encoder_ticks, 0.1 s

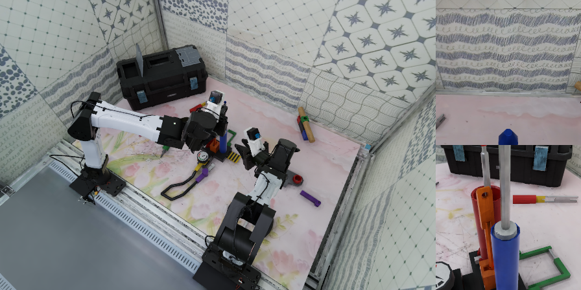R joints 3 84 47 2 -63 -32, 338 -134 191, 31 91 -27, 95 -33 -3, 26. L joints -62 105 85 -1 -63 -16, 364 -42 301, 98 5 -18, 4 -100 -2, 7. Camera -131 -339 964, 46 30 -84, 54 -84 0
2084,3006,2577,2067,1330,1679,26,1347,3242,3021,2034,1331,1861,7

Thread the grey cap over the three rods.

2084,3006,2577,2067,1330,1679,27,1349,3252,3009,2023,1338,1864,0
